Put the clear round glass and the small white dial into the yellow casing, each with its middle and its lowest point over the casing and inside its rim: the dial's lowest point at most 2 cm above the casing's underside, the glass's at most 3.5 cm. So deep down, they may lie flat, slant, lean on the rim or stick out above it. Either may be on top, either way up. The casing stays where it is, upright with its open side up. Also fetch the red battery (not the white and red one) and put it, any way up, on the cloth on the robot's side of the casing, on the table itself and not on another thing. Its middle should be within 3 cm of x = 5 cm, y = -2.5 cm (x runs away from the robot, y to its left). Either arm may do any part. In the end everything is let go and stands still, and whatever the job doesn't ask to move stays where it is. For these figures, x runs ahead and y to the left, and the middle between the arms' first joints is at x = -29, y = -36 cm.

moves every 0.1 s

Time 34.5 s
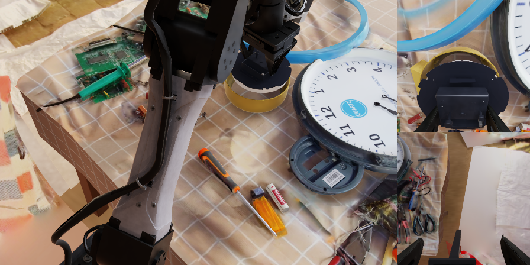C551 R619596285533587537575500434092 L529654414503600503570500429052

hold
hold
hold
hold
L499504500503501498490
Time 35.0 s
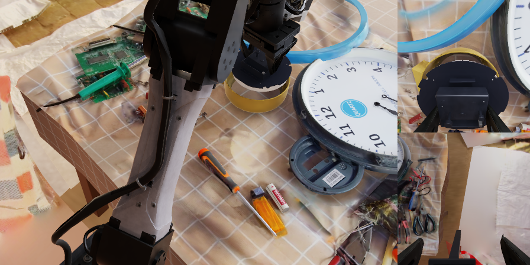C551 R619596285533587537575500434092 L530654416504600505570500429052

L499506500506501496490
L495508493505501497490
L494499489506500496490
L494499490507500495490
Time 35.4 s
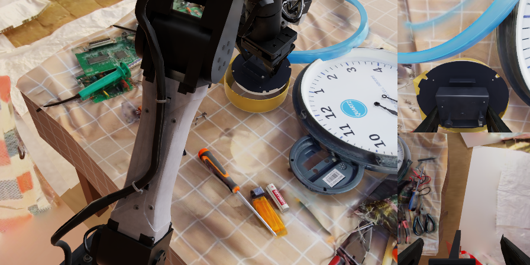C551 R619596285533587537575500434092 L530658417509599513570503429052

L494500490506500495490
L494502489503500497490
L494503488
L495504488
